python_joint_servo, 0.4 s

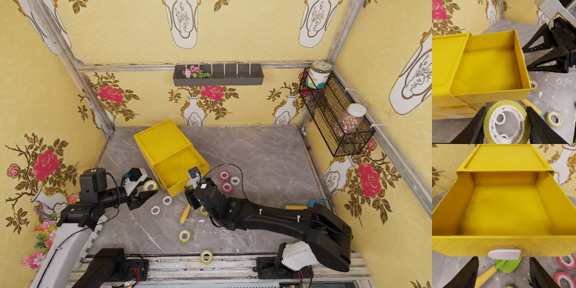R joints 63 80 48 4 25 13, 253 30 191, 74 52 -43, 58 -82 -1, 58. L joints -2 45 42 -35 47 36, 226 177 235, 52 -74 -43, -84 -53 -10, 48. Camera -131 -62 885, 65 0 -76, -1 -100 -2
right.servo_j([1.093, 1.400, 0.839, 0.066, 0.428, 0.233])
right.gripper.move(0.058)
left.servo_j([-0.031, 0.785, 0.735, -0.619, 0.821, 0.635])
left.gripper.move(0.048)

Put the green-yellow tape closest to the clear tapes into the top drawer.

right.servo_j([1.109, 1.331, 0.852, -0.032, 0.442, 0.242])
left.servo_j([-0.197, 0.930, 0.853, -0.455, 0.694, 0.438])
left.gripper.move(0.043)
